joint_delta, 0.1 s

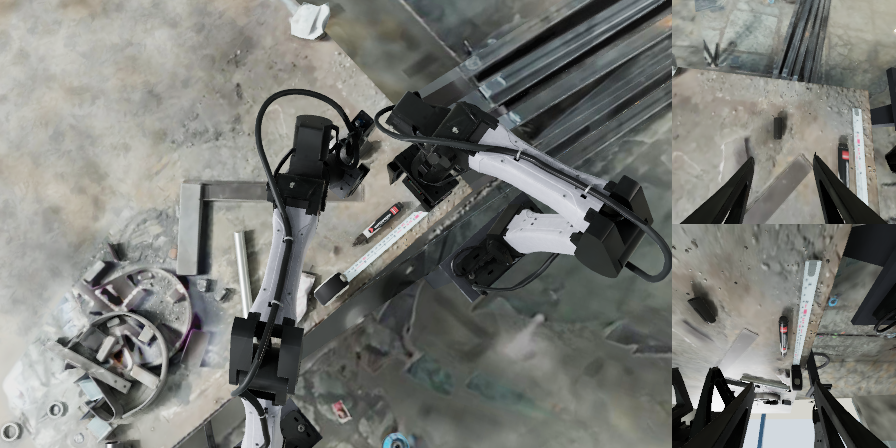R joints 12 72 56 -71 -19 103, 189 -201 126, -1 34 -94, -100 0 1, 59. L joints -51 129 108 -36 23 25, 308 -177 101, 3 -64 -77, -99 -11 5, 59. Camera 91 57 1210, 13 -12 -99, -66 -76 0

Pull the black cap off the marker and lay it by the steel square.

R493502515493498492501 L507472498496501509501
